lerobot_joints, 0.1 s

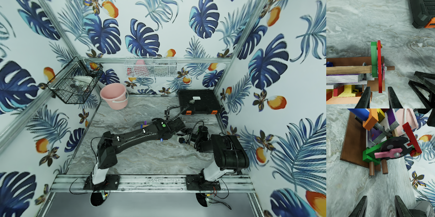R joints -3 96 20 44 -53 -84, 316 -184 64, 53 79 -32, 61 -9 78, 41. L joints -57 121 109 -56 -35 -55, 309 -85 159, 65 -1 -76, 0 -100 1, 26. Camera -56 -61 808, 63 0 -78, 0 -100 0
{"right_j1.pos": -2.6, "right_j2.pos": 96.3, "right_j3.pos": 19.7, "right_j4.pos": 44.4, "right_j5.pos": -53.1, "right_j6.pos": -83.5, "right_grip.pos": 44, "left_j1.pos": -56.7, "left_j2.pos": 121.3, "left_j3.pos": 109.5, "left_j4.pos": -55.7, "left_j5.pos": -35.1, "left_j6.pos": -54.6, "left_grip.pos": 28}

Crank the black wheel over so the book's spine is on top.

{"right_j1.pos": 2.0, "right_j2.pos": 95.9, "right_j3.pos": 19.1, "right_j4.pos": 48.7, "right_j5.pos": -47.8, "right_j6.pos": -86.0, "right_grip.pos": 44, "left_j1.pos": -56.2, "left_j2.pos": 123.1, "left_j3.pos": 110.3, "left_j4.pos": -54.1, "left_j5.pos": -37.1, "left_j6.pos": -54.2, "left_grip.pos": 28}
